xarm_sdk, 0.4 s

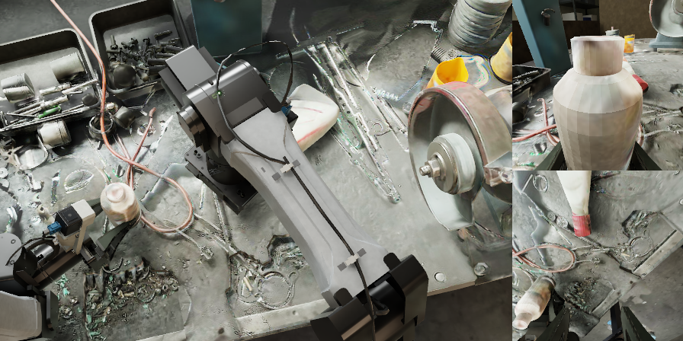R 336 -100 212, 1 4 -100, -83 -55 -3, 47. L 392 79 70, 46 -88 -9, -89 -46 -5, 52. Camera 78 -76 903, 37 -9 -92, -23 -97 0
right.set_servo_cartesian([335.9, -100.4, 212.0, -178.4, 1.9, -56.5])
right.set_gripper_position(438)
left.set_servo_cartesian([392.1, 79.0, 70.0, -149.4, -84.3, -93.0])
left.set_gripper_position(478)

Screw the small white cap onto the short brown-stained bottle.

right.set_servo_cartesian([335.8, -100.4, 212.0, -178.3, 1.8, -56.5])
right.set_gripper_position(445)
left.set_servo_cartesian([384.7, 132.5, 67.6, -141.8, -84.6, -100.7])
left.set_gripper_position(107)
